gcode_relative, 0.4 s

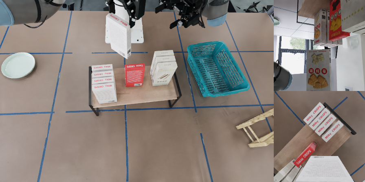R 458 -9 473, 0 0 -100, -67 -74 0, 76. L 398 136 426, 48 -86 -17, 88 48 0, 87. Camera 849 -7 798, -41 8 -91, 7 100 5

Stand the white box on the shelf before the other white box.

T1 G91 G1 X-11.2 Y-47.7 Z-20.6 A0.1 B0.0 C28.8 S75.6
T2 G91 G1 X-11.3 Y21.6 Z15.4 A0.0 B0.0 C0.0 S87.6
